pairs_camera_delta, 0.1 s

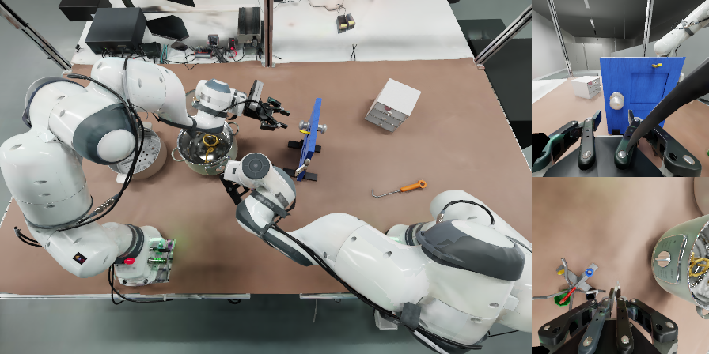R -67 23 868, -13 15 98, -55 -83 6, 6. L 82 -229 863, 94 28 18, -20 92 -34, 56. Camera 935, -1 -35 -94

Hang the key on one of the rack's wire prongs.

R: position x=+9 y=+10 z=+2 rotation rx=+0.0 ry=-0.1 rz=+0.2 grip=-6 | L: position x=+0 y=+0 z=+0 grip=+1
